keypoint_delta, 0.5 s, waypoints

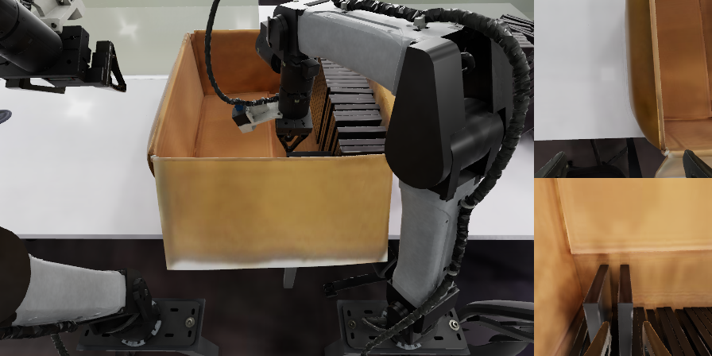R 41 424 407, -4 100 -1, -1 0 100, 27. L -272 247 358, 3 88 47, 100 -2 -2, 93. Camera 565, -1 80 59, 100 1 0

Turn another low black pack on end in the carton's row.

R484550501532499496533499505
